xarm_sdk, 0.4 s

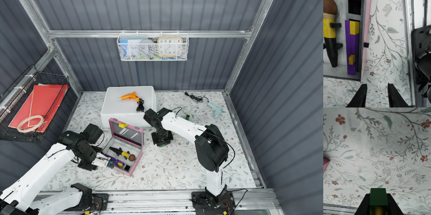R 249 -65 96, -2 -1 -100, 24 -97 1, 21. L 135 249 130, 2 -1 -100, -96 28 -2, 30. Camera -133 -60 867, 64 0 -77, -2 -100 -1
right.set_servo_cartesian([248.8, -65.3, 96.2, 179.6, 1.5, 13.6])
right.set_gripper_position(199)
left.set_servo_cartesian([135.3, 248.7, 129.8, -178.9, -0.6, -106.3])
left.set_gripper_position(285)

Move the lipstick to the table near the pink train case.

right.set_servo_cartesian([193.8, -38.6, 90.6, 180.0, 0.9, 4.8])
right.set_gripper_position(132)
left.set_servo_cartesian([135.3, 248.8, 129.8, -178.9, -0.5, -106.3])
left.set_gripper_position(288)
